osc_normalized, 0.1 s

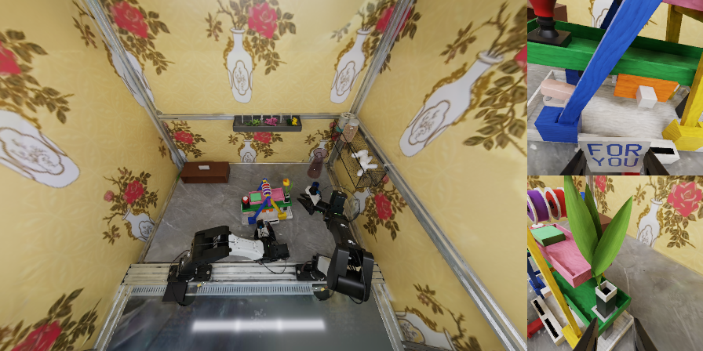R 307 -245 196, 62 74 -24, 77 -63 5, 30. L 211 -51 78, 95 8 -29, 13 -97 18, 47. Camera -134 -53 893, 65 0 -76, 0 -100 -1

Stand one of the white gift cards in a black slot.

[0.000, 0.000, 0.000, 0.000, 0.000, 0.000, 0.36, 0.011, 0.002, -0.004, 0.000, 0.000, 0.000, 0.95]
